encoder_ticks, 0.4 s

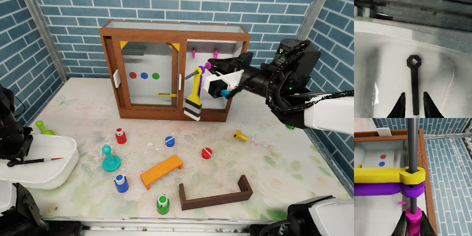R joints 16 69 38 31 -35 -88, 337 -109 300, 64 77 -1, 3 -2 100, 18. L joints 30 88 45 -39 -10 -69, 210 458 35, 2 22 -98, 99 15 5, 27. Camera -118 -12 522, 74 -2 -68, 1 -100 3
2227,2832,2477,2399,1654,1045,18,2386,3045,2557,1599,1932,1268,27

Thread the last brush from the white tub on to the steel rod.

2227,2832,2477,2399,1654,1045,4,2402,3037,2578,1583,1939,1275,26
